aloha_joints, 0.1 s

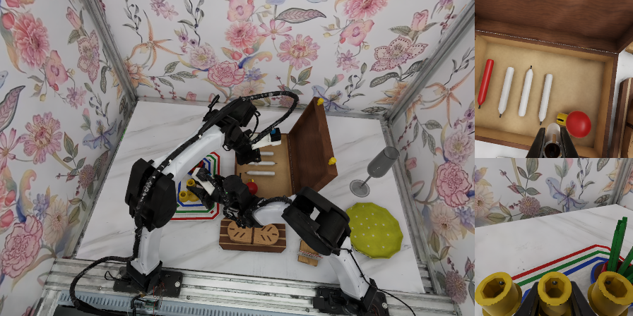R joints 56 129 69 49 -14 -2, 296 214 98, 33 92 -19, 94 -34 0, 27. L joints -31 115 105 -56 23 40, 378 6 172, 14 -52 -84, -97 -25 -1, 14. Camera -101 41 899, 54 4 -84, 9 -100 2
[-0.539, 2.010, 1.838, -0.980, 0.397, 0.705, 0.15, 0.974, 2.249, 1.206, 0.860, -0.244, -0.033, 0.28]

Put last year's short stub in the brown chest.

[-0.596, 2.106, 1.863, -0.916, 0.463, 0.825, 0.00, 0.975, 2.263, 1.199, 0.808, -0.243, -0.037, 0.13]
